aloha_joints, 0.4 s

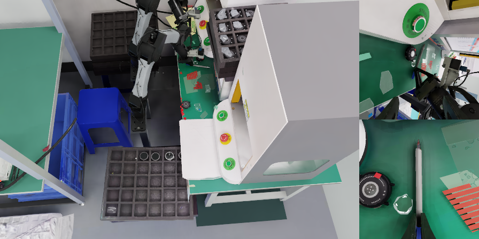R joints 55 121 80 -40 28 67, 307 135 15, 47 -15 -87, -26 -96 3, 7. L joints 47 116 81 -82 53 36, 297 280 114, 40 -74 -54, 20 -50 84, 58. Camera 152 -873 1353, 4 44 -90, 100 -8 0
[0.825, 2.021, 1.418, -1.438, 0.929, 0.626, 0.63, 0.958, 2.109, 1.400, -0.694, 0.493, 1.173, 0.08]

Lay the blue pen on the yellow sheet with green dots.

[0.786, 1.960, 1.334, -1.365, 0.943, 0.564, 0.62, 0.968, 1.998, 1.363, -0.725, 0.481, 1.115, 0.00]
